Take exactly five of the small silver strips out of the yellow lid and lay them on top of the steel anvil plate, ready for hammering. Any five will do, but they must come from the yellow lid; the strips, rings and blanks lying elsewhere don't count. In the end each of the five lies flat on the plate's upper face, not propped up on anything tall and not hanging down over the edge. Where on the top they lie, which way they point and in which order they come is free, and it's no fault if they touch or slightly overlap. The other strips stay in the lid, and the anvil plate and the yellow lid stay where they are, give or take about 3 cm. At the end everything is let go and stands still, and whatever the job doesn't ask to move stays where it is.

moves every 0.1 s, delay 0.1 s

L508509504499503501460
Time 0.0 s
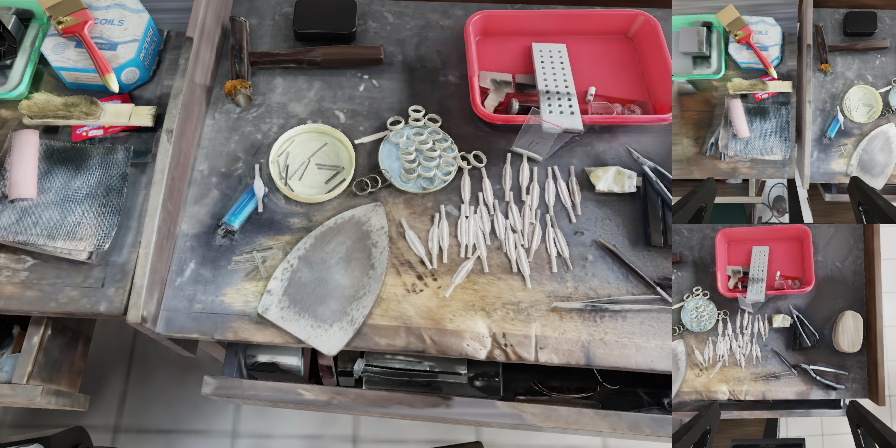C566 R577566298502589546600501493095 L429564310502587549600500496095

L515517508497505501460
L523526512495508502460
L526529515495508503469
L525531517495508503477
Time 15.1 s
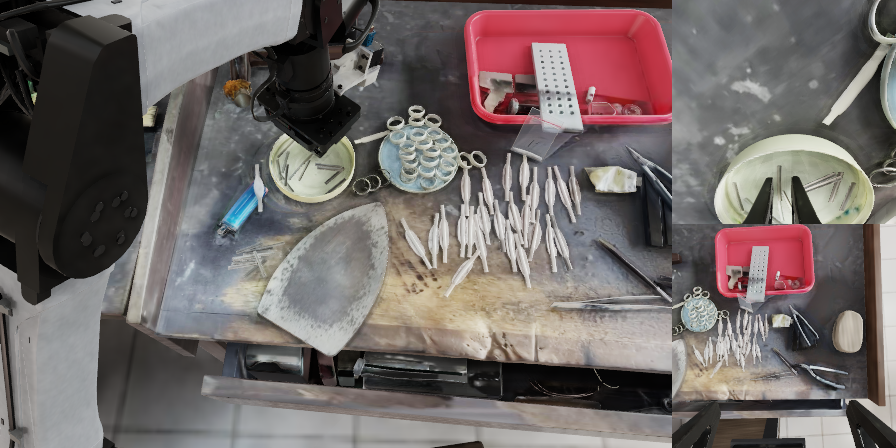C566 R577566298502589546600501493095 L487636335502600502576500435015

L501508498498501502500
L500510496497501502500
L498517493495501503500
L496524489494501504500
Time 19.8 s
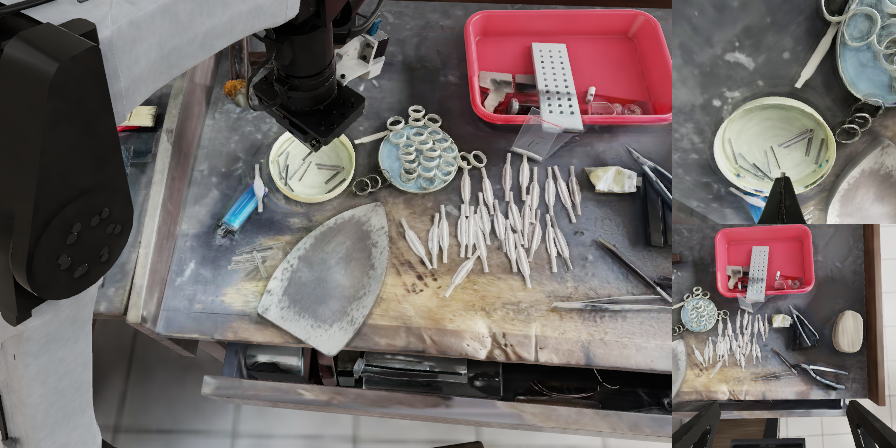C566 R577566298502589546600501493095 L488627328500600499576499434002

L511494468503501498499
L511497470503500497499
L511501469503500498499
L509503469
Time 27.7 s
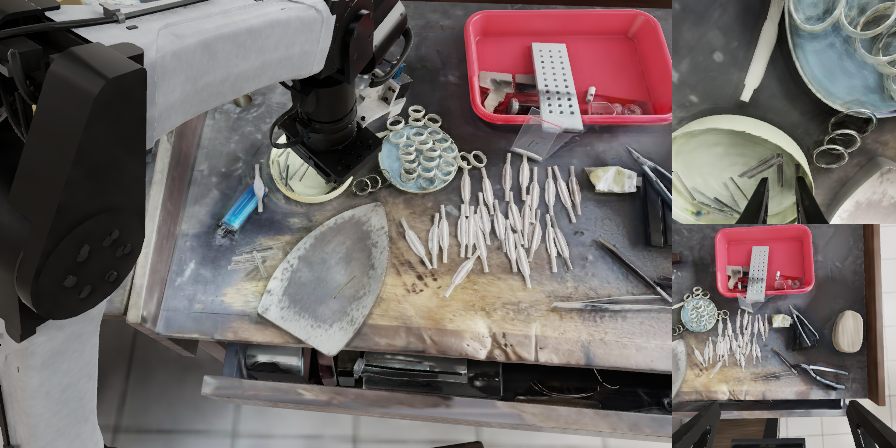C566 R577566298502589546600501493095 L492636325500600501569501428021

L500489505
L501488505
L501488505
L501488505
L501488505
L501488505
L501489505
L501490505
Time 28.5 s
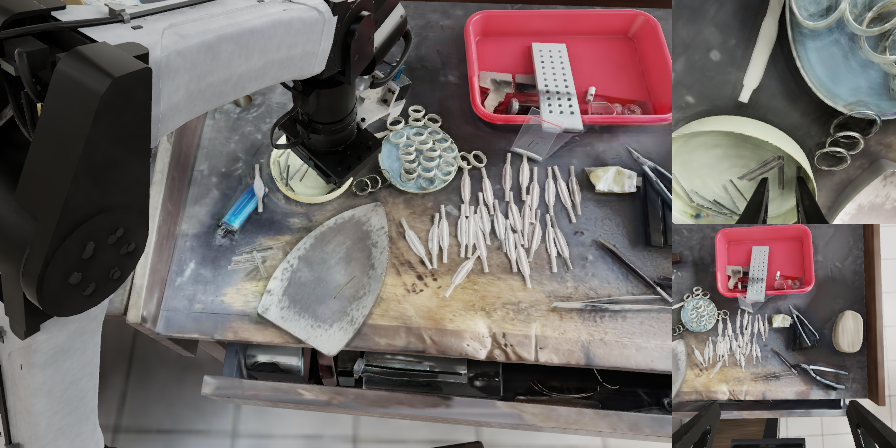C566 R577566298502589546600501493095 L492636326500600501570501428021

L500492503
L500493501
L500494501
L501494501
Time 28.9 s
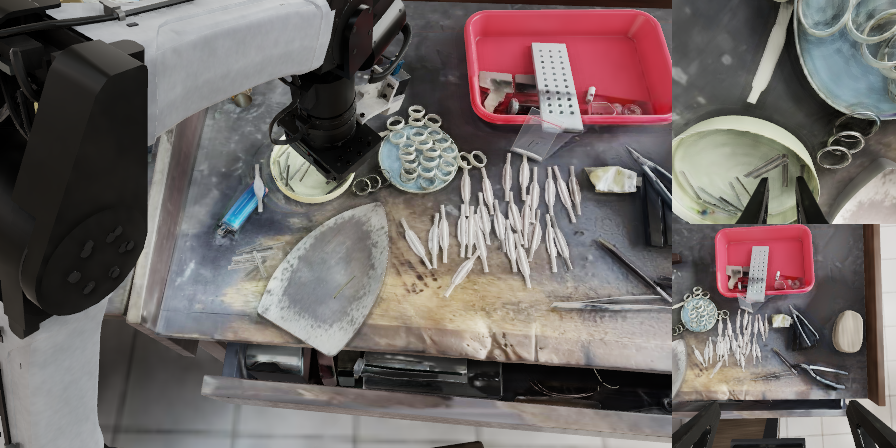C566 R577566298502589546600501493095 L492635326500600501570501428021

L501494501
L501493501
L501494501
L501494502
L501494502
L501493502
L501494502
L501494501
L501494501
L501494501
L501494501
L501495500500501498492
L501497499500501499492
L500499499499501499495
L500501497
L500505497498501500500
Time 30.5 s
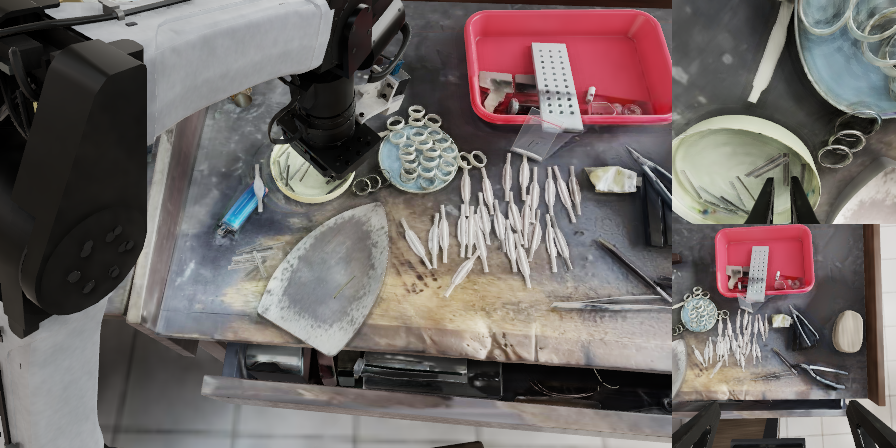C566 R577566298502589546600501493095 L492635326500600501570501428013

L499508496497500501500
L498512494496500501500
L498516493495500502500
L496522490494500503500
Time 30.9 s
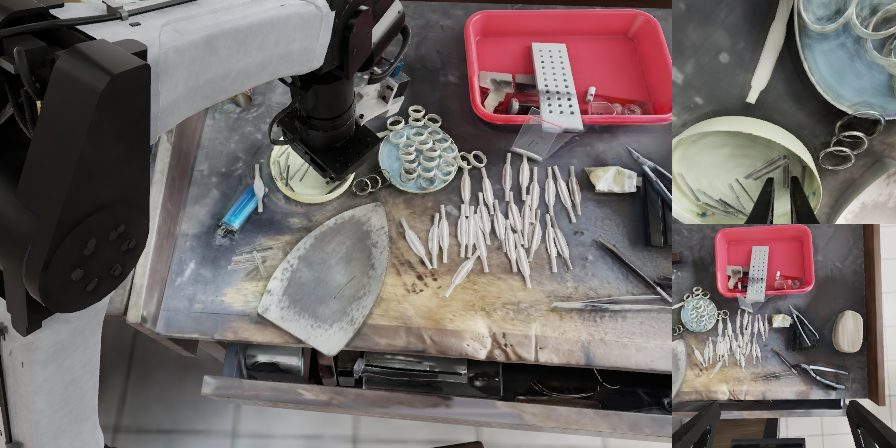C566 R577566298502589546600501493095 L492636326499600500569501428013

L494526487493500504500
L493524486493500503500
L492524484493500503500
L492524485493500503487
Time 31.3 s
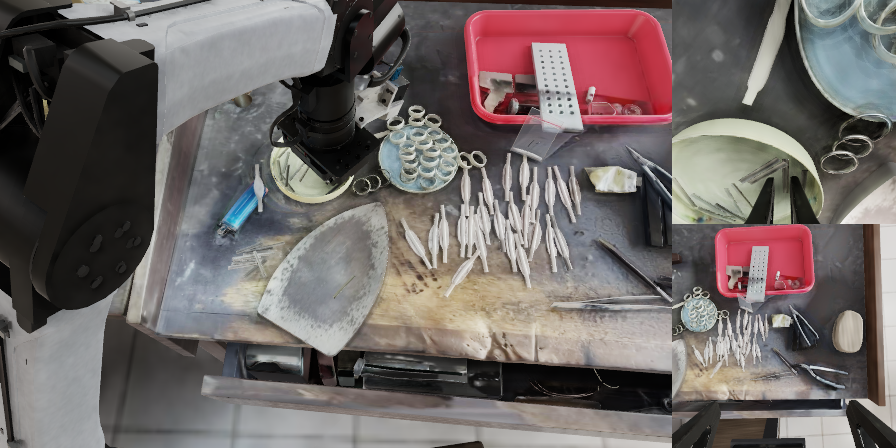C566 R577566298502589546600501493095 L492637326499600499569501428013

L492524485493500503488
L493524484493500503500
L493524483493501503500
L493524483492501503500
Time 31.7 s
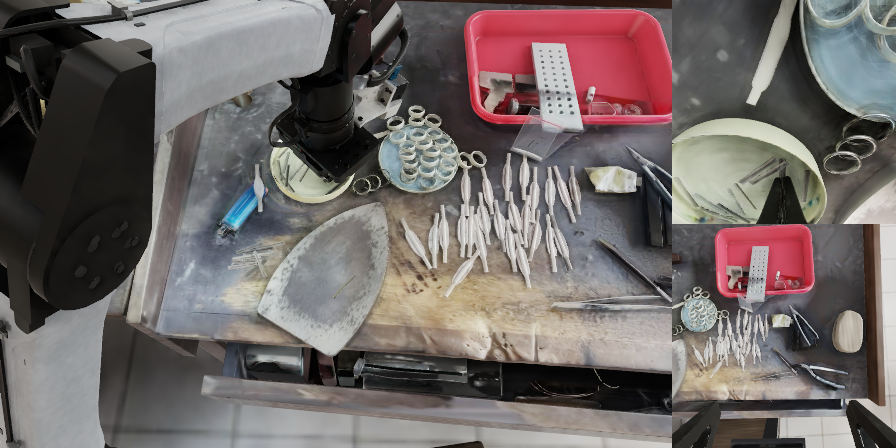C566 R577566298502589546600501493095 L491637326499600500570501428003

L493524483492500503500
L498507490494500502498
L502490497496500501498
L502478496498500500498
L502468497500500498498
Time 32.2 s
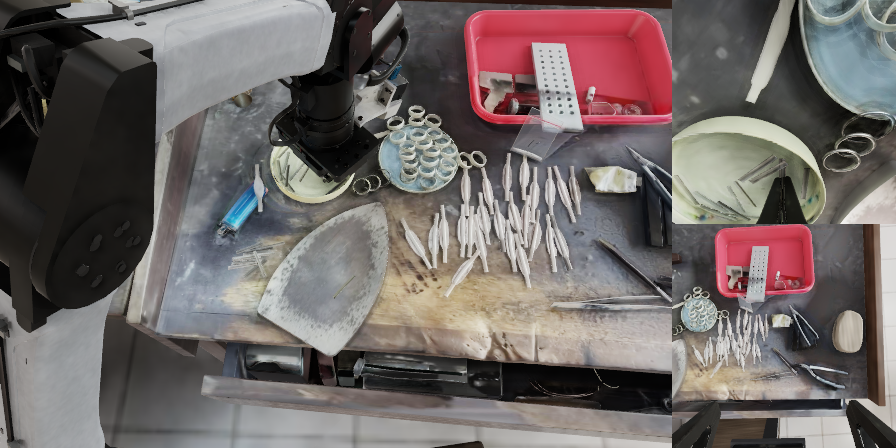C566 R577566298502589546600501493095 L491636326498600499570501428003

L501469491
L502467487
L504471491
L504477494502500497499
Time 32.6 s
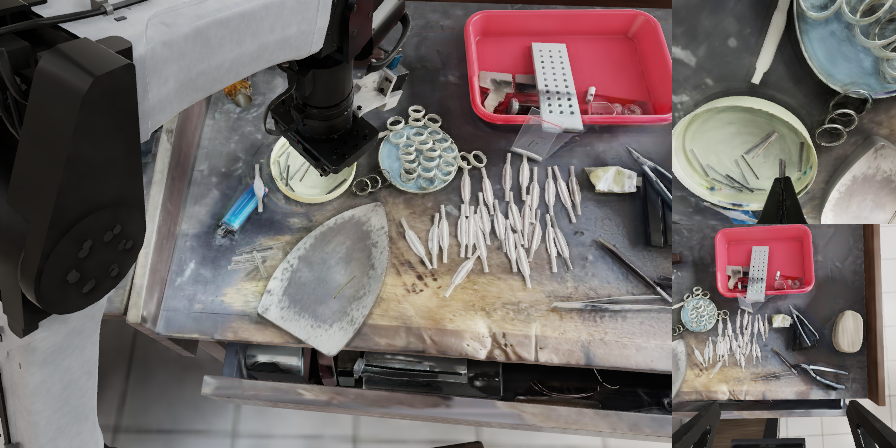C566 R577566298502589546600501493095 L490631325497600498570500428003

L504484496
L504488496
L505488497
L505488497
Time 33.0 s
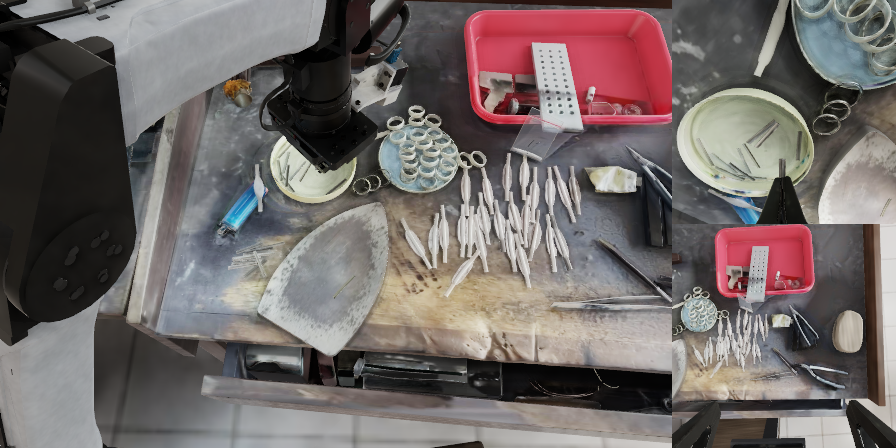C566 R577566298502589546600501493095 L490628324498600498570500428003

L505488497
L505488497
L505488497
L505489498
L505491497
L504492497
L504492498
